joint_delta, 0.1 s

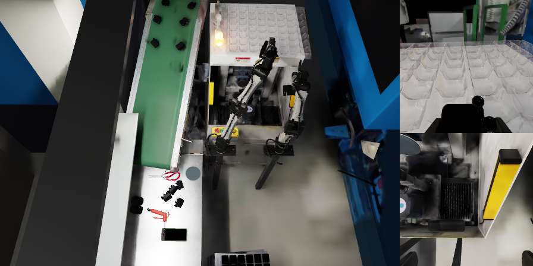R joints -13 77 98 -83 -5 -12, 279 -247 321, 48 -1 -88, 1 -100 2, 94. L joints -38 120 146 -28 -31 0, 494 -80 520, 99 -13 -2, -13 -99 -1, 46. Camera -903 368 1954, 47 -1 -88, 0 -100 1

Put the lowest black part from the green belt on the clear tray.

L500500500500500500490
